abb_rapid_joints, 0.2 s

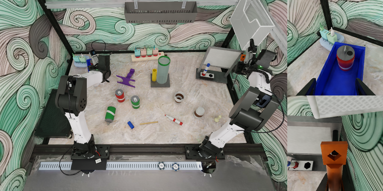R joints -34 99 78 -21 -16 -16, 433 -534 197, 76 -16 -63, -18 -98 2, 18. L joints -10 111 69 4 -44 -20, 506 333 128, 68 58 -45, 59 -79 -13, 62. Camera -157 2 876, 51 2 -86, 0 -100 -2
T_ROB_R: MoveAbsJ [-33.9,98.7,78.1,-20.6,-16.4,-16.2], vmax, fine, tool0;
T_ROB_R: g_MoveTo 18.0;
T_ROB_L: MoveAbsJ [-10.2,111.3,69.4,4.3,-43.8,-19.9], vmax, fine, tool0;
T_ROB_L: g_MoveTo 61.6;

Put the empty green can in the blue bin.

T_ROB_R: MoveAbsJ [-33.8,98.9,77.5,-19.8,-16.2,-16.1], vmax, fine, tool0;
T_ROB_R: g_MoveTo 13.3;
T_ROB_L: MoveAbsJ [-12.2,101.3,60.0,3.5,-40.9,-17.4], vmax, fine, tool0;
T_ROB_L: g_MoveTo 66.8;
